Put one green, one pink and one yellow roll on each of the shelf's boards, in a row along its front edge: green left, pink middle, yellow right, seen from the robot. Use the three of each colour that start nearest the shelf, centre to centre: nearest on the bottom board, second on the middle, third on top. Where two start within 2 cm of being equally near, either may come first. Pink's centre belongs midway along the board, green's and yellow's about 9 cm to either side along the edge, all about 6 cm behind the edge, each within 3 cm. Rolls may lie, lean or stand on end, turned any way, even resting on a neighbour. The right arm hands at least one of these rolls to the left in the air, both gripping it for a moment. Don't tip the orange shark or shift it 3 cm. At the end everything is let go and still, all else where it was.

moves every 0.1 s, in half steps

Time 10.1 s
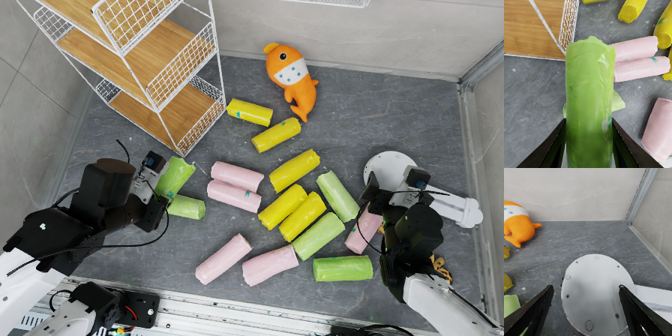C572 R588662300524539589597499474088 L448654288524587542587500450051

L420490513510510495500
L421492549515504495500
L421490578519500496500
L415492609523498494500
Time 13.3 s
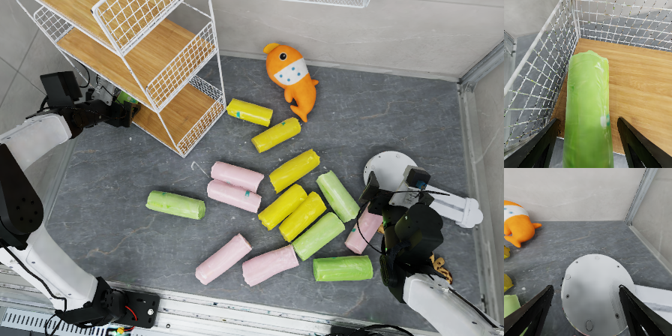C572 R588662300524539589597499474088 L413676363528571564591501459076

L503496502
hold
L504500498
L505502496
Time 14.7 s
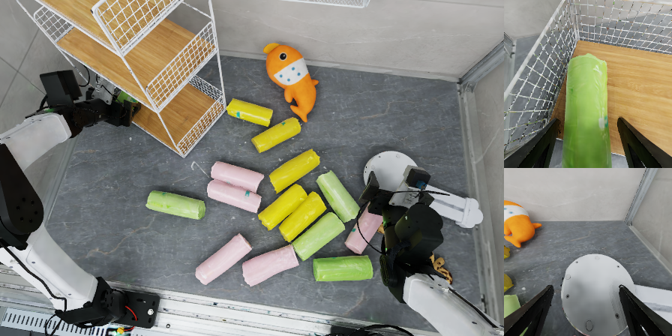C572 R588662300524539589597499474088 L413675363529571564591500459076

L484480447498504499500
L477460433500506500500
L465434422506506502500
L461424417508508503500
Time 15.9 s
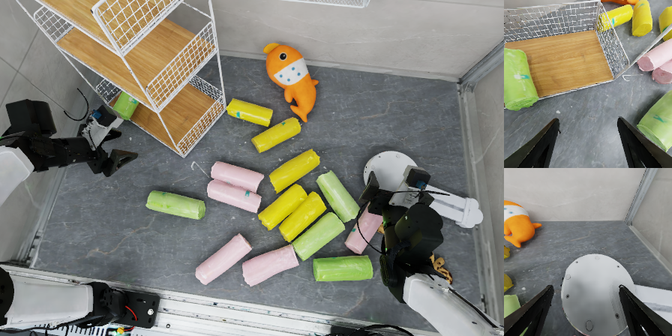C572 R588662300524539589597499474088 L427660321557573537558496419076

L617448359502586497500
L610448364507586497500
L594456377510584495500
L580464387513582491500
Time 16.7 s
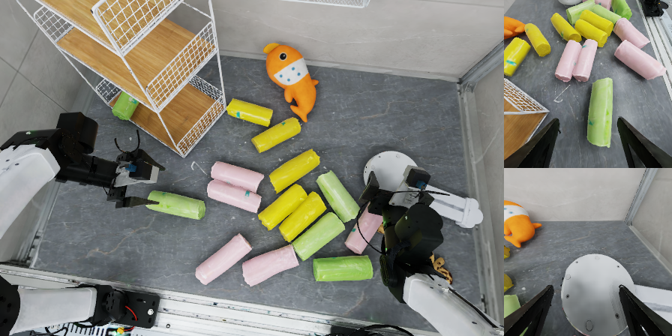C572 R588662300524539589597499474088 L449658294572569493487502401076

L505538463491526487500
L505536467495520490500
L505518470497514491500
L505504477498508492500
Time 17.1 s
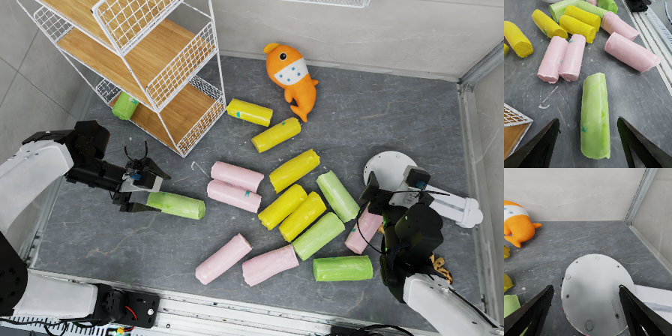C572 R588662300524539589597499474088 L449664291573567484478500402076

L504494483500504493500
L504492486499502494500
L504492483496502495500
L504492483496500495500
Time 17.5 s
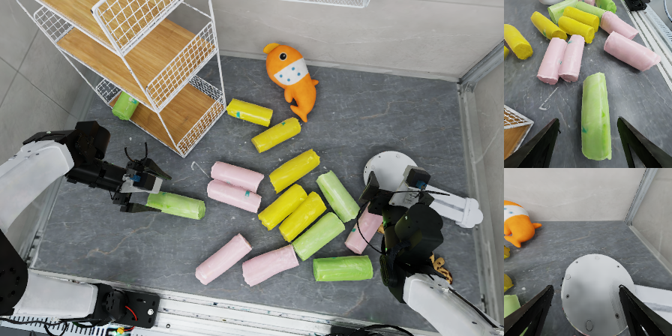C572 R588662300524539589597499474088 L449664291573567484476502403076

L503492485496500495500
L501492487
L500492493
L500492496
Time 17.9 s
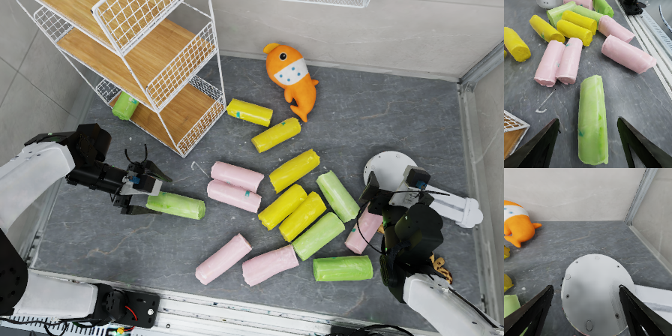C572 R588662300524539589597499474088 L450664290574565482476501403076

L499494497
L498496499
hold
hold
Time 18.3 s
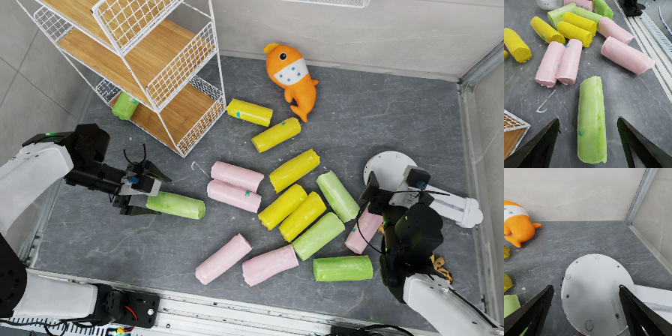C572 R588662300524539589597499474088 L450663289574565483476501403076

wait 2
L494504498500500507500
L488506497503500514500
L483522496504502517500
L482542498504502519500
L484560502502502516500
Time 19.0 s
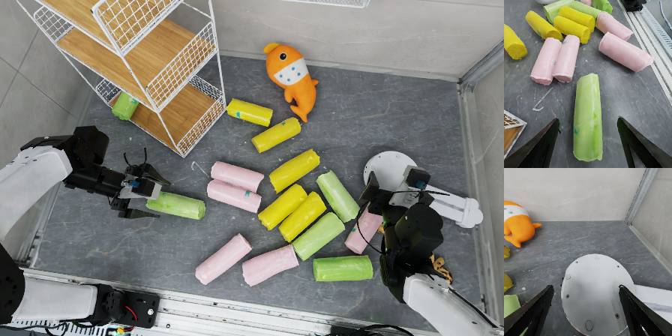C572 R588662300524539589597499474088 L449665288572567483476501403076

L488570507503500514500
L491568513503500509500
L491566513503500509500
L493556515505502508500
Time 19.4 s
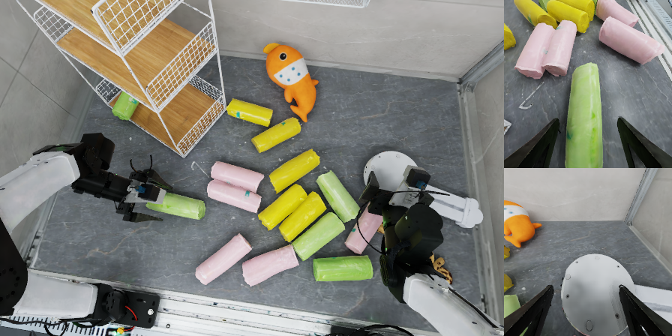C572 R588662300524539589597499474088 L448672287571569483476500403076

L493550515505502508500
L494540513503502507495
L493534510503502507495
L495526508501502506490
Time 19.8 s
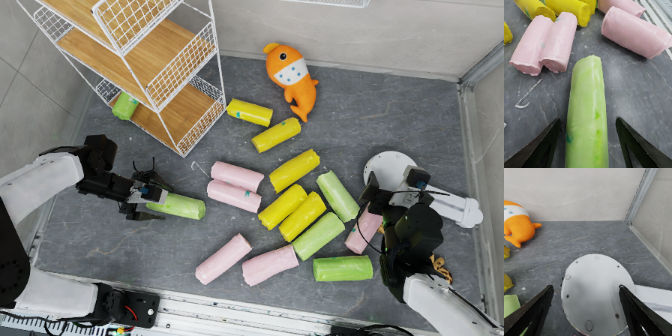C572 R588662300524539589597499474088 L448675288570569484476502403070

L493524507500502507490
L494522506500500507490
L494522506500500507490
L495518504501500506490
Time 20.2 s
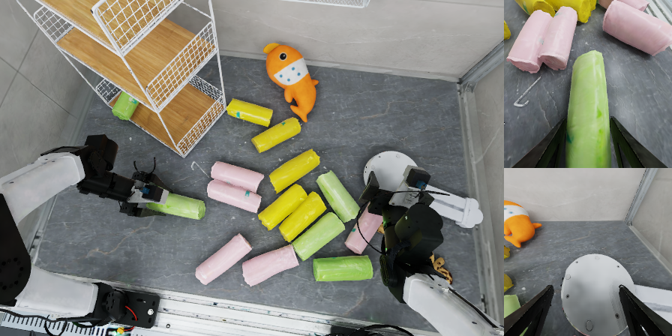C572 R588662300524539589597499474088 L448677289569570484476502403054

L496512502500500504490
L503486499499500502490
L507462500499500502490
L519428496499500502490
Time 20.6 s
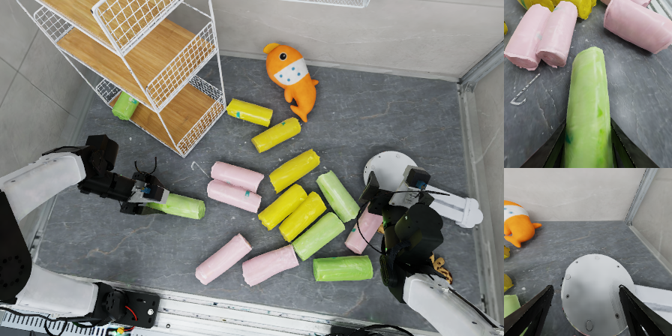C572 R588662300524539589597499474088 L448677289568571484476500403046

L532394495500502500490
L541386491501500498495
L543396485498498496495
L531432482493496496495
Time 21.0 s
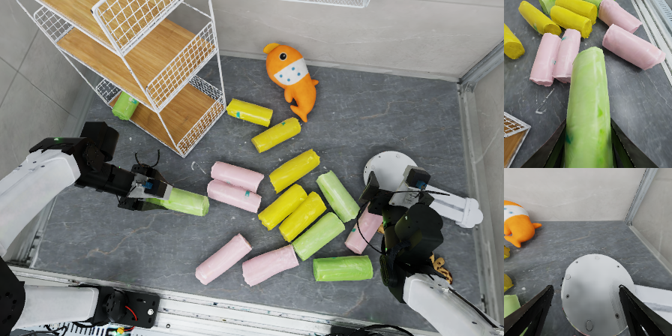C572 R588662300524539589597499474088 L453664289566573485474503403046

L520456484492496495505
L512468493494496494500
L509470497500498493500
L510470499503498492500
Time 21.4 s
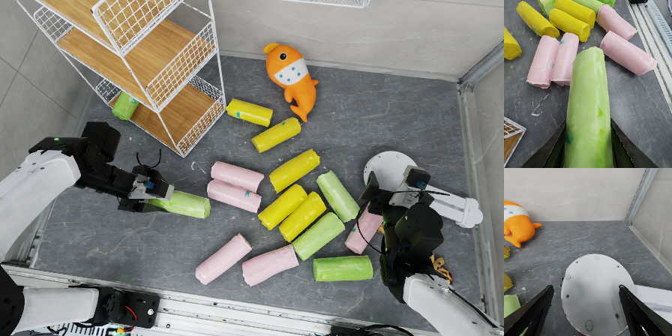C572 R588662300524539589597499474088 L453663287566573483476499403046

L509470501503500492500
L511472502503500492500
L509478501502500494500
L506488499
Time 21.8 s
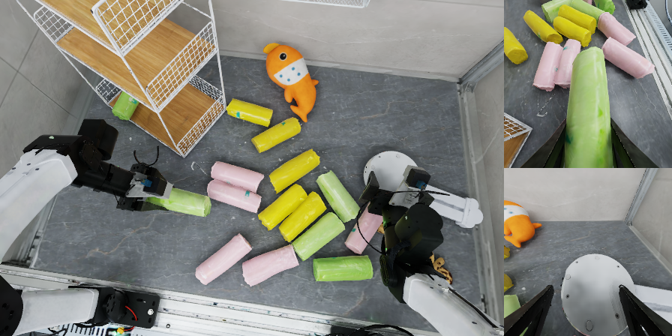C572 R588662300524539589597499474088 L454660287568572484476501403046

L504496498
hold
hold
hold
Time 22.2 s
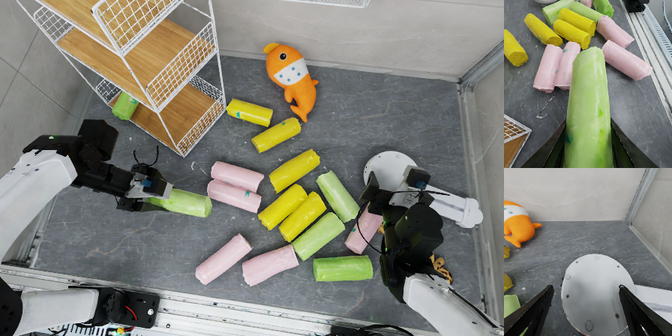C572 R588662300524539589597499474088 L455659287568571483476500403046

hold
L491488503497488498507
L482476505492478497500
L465454513490462493500
L451440521488448492500
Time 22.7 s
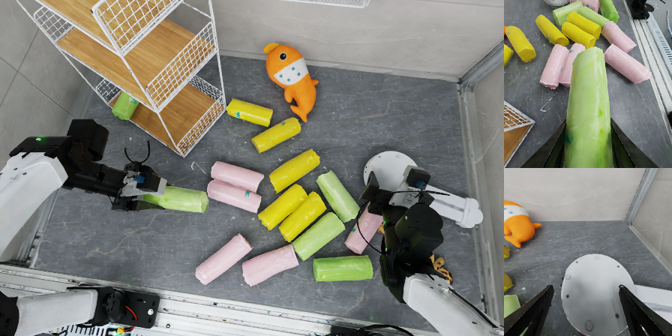C572 R588662300524539589597499474088 L453657288570570487483499401046

L434422531488436490500
L427412536489428488500
L415400543492422483500
L410396544495420482500
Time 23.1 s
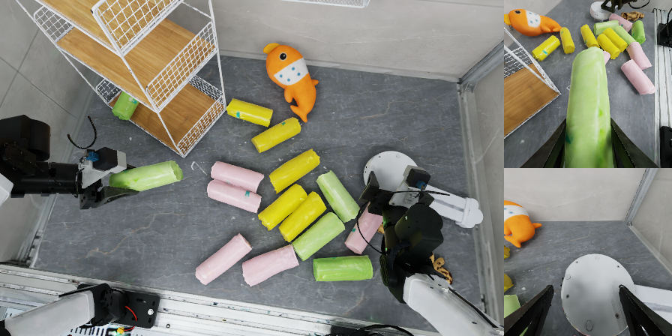C572 R588662300524539589597499474088 L438641295573566517525498403046

L401392550501422479500
L398390555506424480500
L395398575509428482500
L395404592514432485500
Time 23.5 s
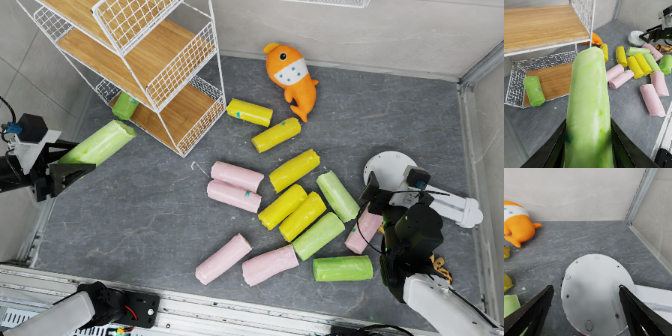C572 R588662300524539589597499474088 L424626302567560544557497418046

L397414619516440489500
L394420641519444493500
L401432660518450495500
L406440668517454496500
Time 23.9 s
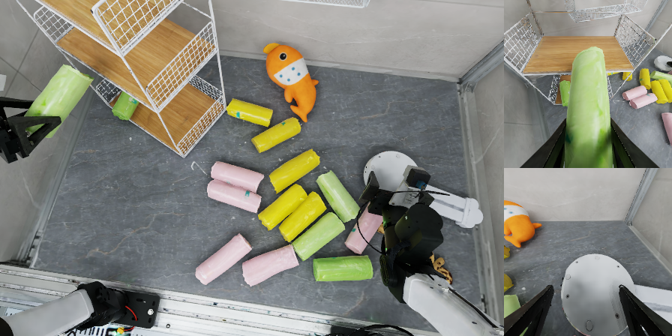C572 R588662300524539589597499474088 L410611321554552566578497438046

L421444666521460497500
L436442661527466499500
L459446640534474498500
L476444625542482498500
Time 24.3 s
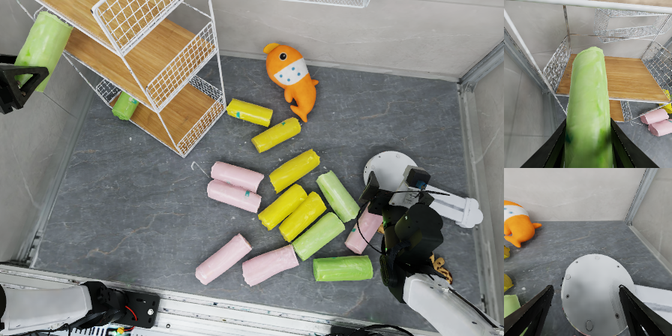C572 R588662300524539589597499474088 L405606341549544575585496447046

L492448609547486497500
L503452599552490498500
L507474585547492494500
L506490575543492492500
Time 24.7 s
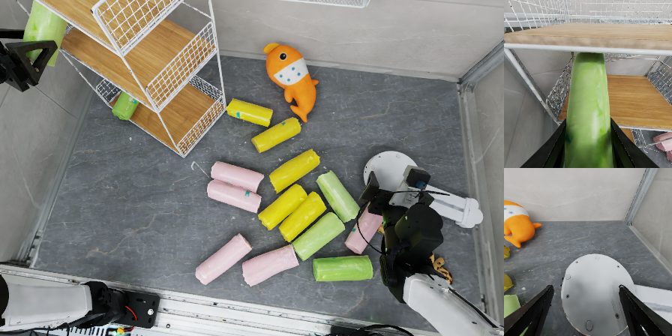C572 R588662300524539589597499474088 L409603352550529581585499447046

L500506567536492492500
L498514558531492496500
L499518554524492499500
L500520552521490501500
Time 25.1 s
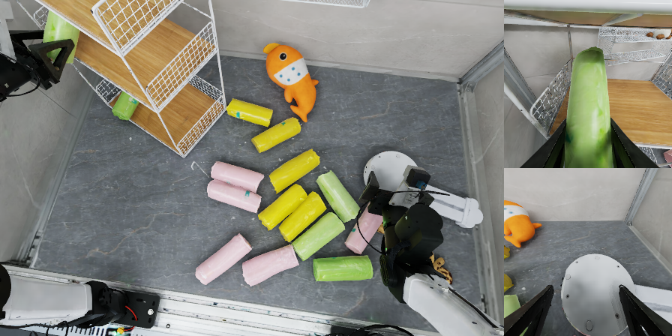C572 R588662300524539589597499474088 L413608358553522582585497447046

L499522549518490502500
L496526547515488503500
L491524544512488503514
L490524541509488504500
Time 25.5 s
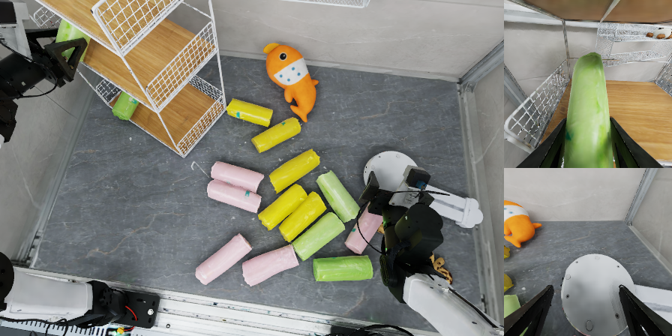C572 R588662300524539589597499474088 L415611361554519582584497446051

L485526533507488504495
L483524527506488506494
L478514524508488505494
L479512522508488505500
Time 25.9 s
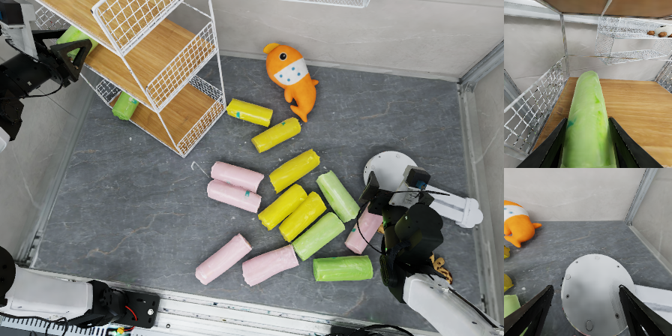C572 R588662300524539589597499474088 L417613362555519582583496445050

L479512522508488505523
L479514522508488505525
L479514522508488505514
L479514522508488505500
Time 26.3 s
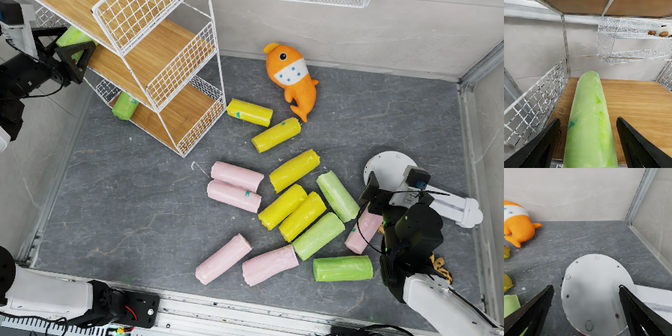C572 R588662300524539589597499474088 L416613363554519582584497446074

L483512520507488504500
L486504515507492504500
L492492509507494504500
L495488504505498503500
